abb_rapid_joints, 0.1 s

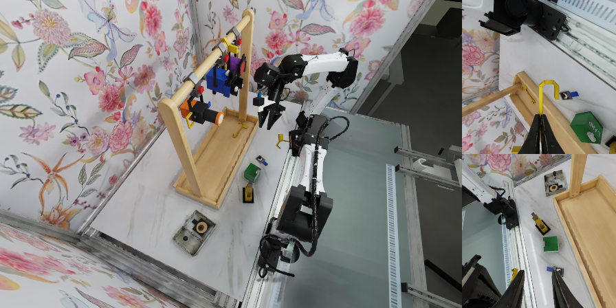R joints 36 73 76 -61 -37 -20, 178 -49 281, -1 74 -67, 92 -25 -29, 34. L joints -89 81 68 -38 -16 69, 54 -71 208, 30 -59 -75, -36 66 -66, 4. Camera 92 508 883, 22 -52 -83, -92 -38 -1
T_ROB_R: MoveAbsJ [35.8,72.8,76.0,-61.0,-37.0,-20.5], vmax, fine, tool0;
T_ROB_R: g_MoveTo 34.1;
T_ROB_L: MoveAbsJ [-88.6,80.8,67.8,-38.4,-15.8,68.6], vmax, fine, tool0;
T_ROB_L: g_MoveTo 3.5;

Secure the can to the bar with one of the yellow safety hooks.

T_ROB_R: g_MoveTo 34.4;
T_ROB_L: MoveAbsJ [-88.4,81.4,63.1,-31.4,-25.5,79.5], vmax, fine, tool0;
T_ROB_L: g_MoveTo 0.0;
